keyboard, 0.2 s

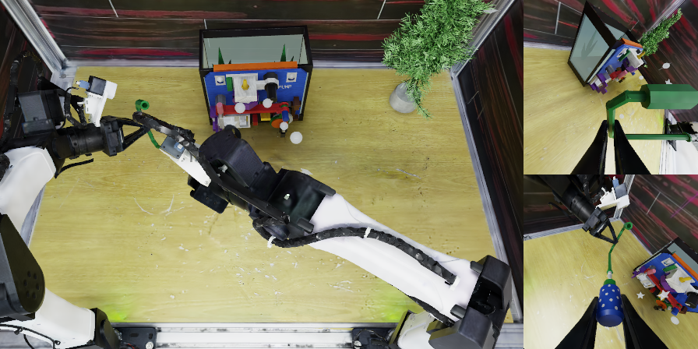R -105 585 283, -60 59 54, 51 -23 83, 30. L -242 669 412, 80 38 46, 60 -60 -54, 7. Camera 857, 1 91 42, 100 -1 0

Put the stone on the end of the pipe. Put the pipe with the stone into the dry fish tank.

R> f1 x7 L> x7
